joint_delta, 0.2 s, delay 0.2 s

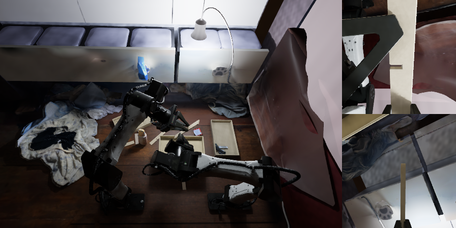R joints 76 83 68 -54 69 -89, 222 -10 257, 94 -10 -33, 23 90 38, 2. L joints -27 91 98 -73 59 -111, 223 -28 327, -21 -85 -48, 95 -29 9, 17. Camera -132 49 943, 56 -2 -83, -1 -100 2

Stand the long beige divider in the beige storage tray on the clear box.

R501500498500501500498 L499501500499501500516
